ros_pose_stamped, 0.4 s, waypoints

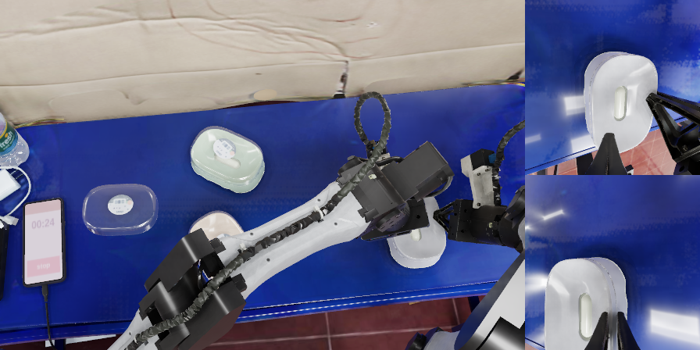R 249 -341 54, 45 37 -81, -3 -90 -43, 11. L 237 -256 91, 12 -40 -91, 1 -92 40, 0. Camera -27 -8 932, 40 -4 -92, -10 -100 0
right_pose: {position: {x: 0.2487, y: -0.3410, z: 0.0542}, orientation: {x: -0.949, y: 0.067, z: -0.222, w: 0.213}}
right_gripper: {position: 0.0105}
left_pose: {position: {x: 0.2365, y: -0.2563, z: 0.0907}, orientation: {x: 0.977, y: 0.017, z: 0.058, w: 0.204}}
left_gripper: {position: 0.0000}

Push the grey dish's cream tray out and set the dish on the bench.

right_pose: {position: {x: 0.2536, y: -0.3380, z: 0.0540}, orientation: {x: -0.943, y: 0.061, z: -0.237, w: 0.227}}
right_gripper: {position: 0.0034}
left_pose: {position: {x: 0.2445, y: -0.2642, z: 0.0821}, orientation: {x: 0.975, y: 0.022, z: 0.079, w: 0.206}}
